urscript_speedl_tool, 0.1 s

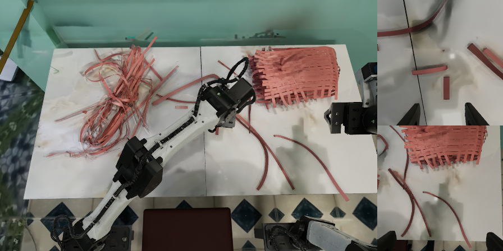R 381 572 251, 1 88 48, 100 -2 2, 94. L 96 806 342, 5 96 29, 99 -1 -12, 48. Camera 888, 0 93 36, 100 0 0

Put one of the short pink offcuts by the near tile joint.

speedl(in_tool([0.000, 0.000, 0.000, 0.00, 0.00, 0.00]), a=5) # right
rq_move(0) # right
speedl(in_tool([0.012, 0.033, 0.015, -0.04, 0.03, -0.01]), a=5) # left
rq_move(127) # left
